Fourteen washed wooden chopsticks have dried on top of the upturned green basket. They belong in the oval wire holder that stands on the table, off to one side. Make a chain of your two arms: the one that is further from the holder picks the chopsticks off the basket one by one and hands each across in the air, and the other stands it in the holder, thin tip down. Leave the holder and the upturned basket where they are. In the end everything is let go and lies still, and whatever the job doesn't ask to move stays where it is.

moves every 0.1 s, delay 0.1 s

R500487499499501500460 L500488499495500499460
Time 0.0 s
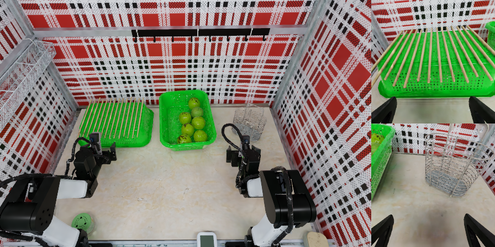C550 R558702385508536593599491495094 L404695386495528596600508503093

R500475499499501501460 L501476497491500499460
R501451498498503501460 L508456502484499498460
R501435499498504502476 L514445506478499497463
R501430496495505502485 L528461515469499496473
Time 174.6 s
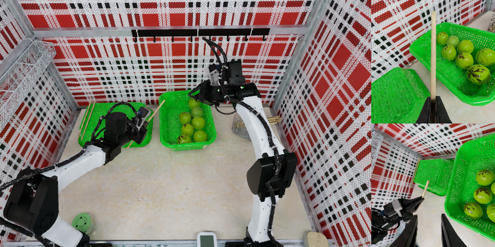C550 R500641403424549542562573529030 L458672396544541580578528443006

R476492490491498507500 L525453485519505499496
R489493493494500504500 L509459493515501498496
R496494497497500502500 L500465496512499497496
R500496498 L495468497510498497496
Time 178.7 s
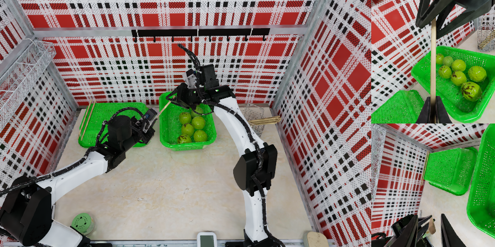C550 R480645403419547535556580523027 L466659391549525584574539445006

R500502502
R500503501
R500504500
R500504499499500500475
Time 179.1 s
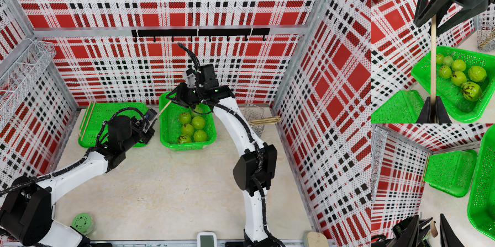C550 R480645404419546536556580524026 L466659391549525584574539445006

R500504499499500500475
R499502498499499500491
R499500497499499500493
R499499497499499500493
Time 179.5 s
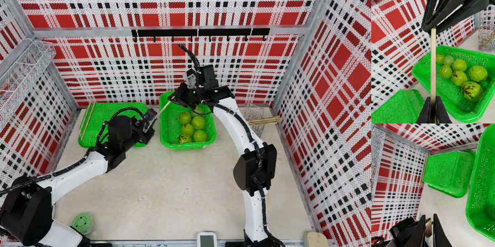C550 R480646405420547537557579523008 L466660391548525584574539446006

R499499497499499500493
R499499497
R499499497
R499499497
R499499497
R499499497
R499499497
R499499497
R499499498
R499499498
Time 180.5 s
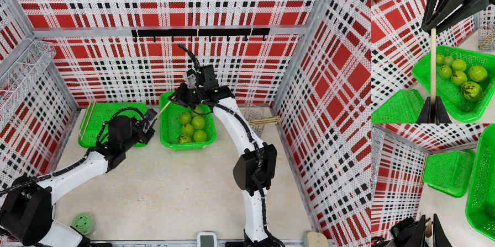C550 R480646405420547537557579523008 L466660391549525584574539445006

R499499498
R499499498
R499499498
R499499498
R499499498 L500499500500500499516
R499499498 L500499500500500499516
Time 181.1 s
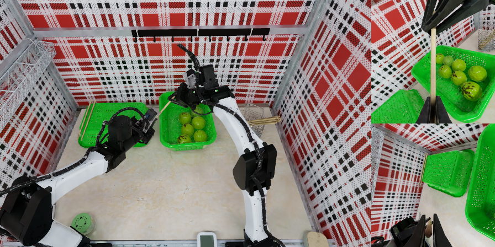C550 R480646405420547537557579522008 L466660391549525584574539445007

R499499498 L500499501500500500512
R503499504
R507498508503503499493
R507499509503503499493
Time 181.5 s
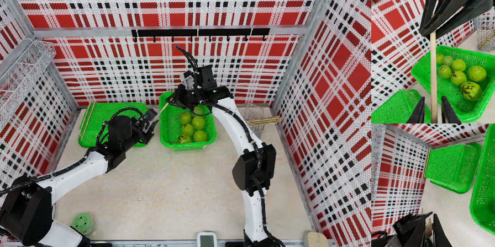C550 R478646402418547532555580523008 L466660391549525583574539445020

R513496508504504498493 L491490492498498499500
R518494507505504496493 L483481484497497499500
R533488506508505493493 L460487494491491498500
R545483504511506491493 L441495507487485496500
R561472500515507488493 L426512522481480495500
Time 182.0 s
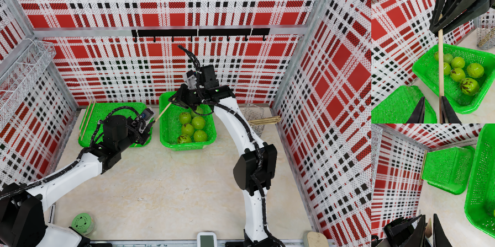C550 R482647404420549535558578522008 L460657389546529584576537446020

R571463496518508485493 L425525526477479495500
R577462494519508483493 L430528524476481494500
R579467494518508481493 L432532524475481494500
R579473495517508480493 L432533523474481493500
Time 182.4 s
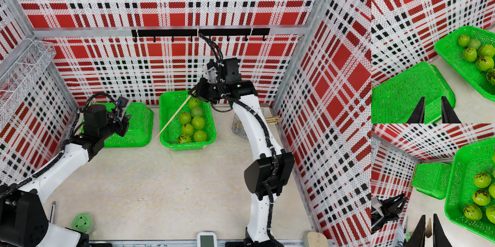C550 R503638405430551550569567527008 L434661399527543586588525460020

R578475496517507479493 L432532522475481493500
R578475495517507479493 L432531521475481493500
R578474496518507479493 L432532520475481493500
R578475496519507479493 L433533519475481493500
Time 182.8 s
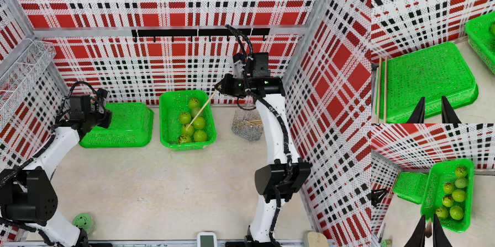C550 R529632407445554564582550529008 L410669409511560579597512477020

R578477497519507478493 L434534518474481493500
R577481499519507478493 L443535513477484494500
R576485502519506478493 L452535510479486495500
R567489505517505480493 L463539505483490496500
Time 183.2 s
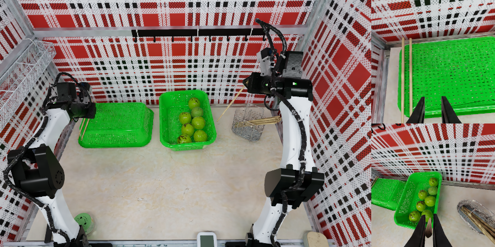C550 R554626407461551577592529527008 L388677419501574567600504494020

R558489506516505482493 L469539508487492497500
R541489505514502485493 L476538506490495498500
R529488503512501488493 L480533507493496498500
R516486501510500491493 L488521503496498499500
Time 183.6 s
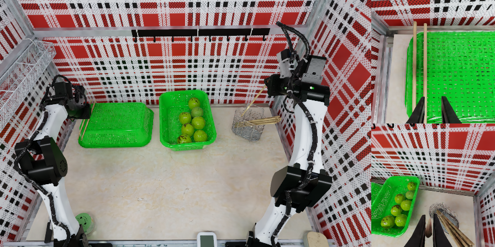C550 R573627410474547584596513523008 L378688423498581558600501501020

R508487499508499494493 L494510501
R502489498506499496493 L497503500
R501489496505499497493 L498502500
R501489495504500497493 L498501500
